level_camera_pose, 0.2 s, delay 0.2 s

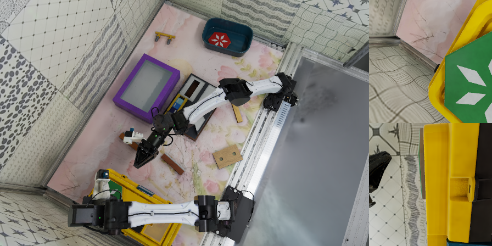R -178 1013 162, -56 1 -83, 1 100 1, 29. L -306 932 27, -52 82 25, 85 53 2, 0. Camera 1189, 0 95 31, 100 0 0
R455753291444501417501600501029 L423733257448582525585553502000

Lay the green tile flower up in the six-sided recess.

R456752291443500418500600500028 L419739259447581524584554503000
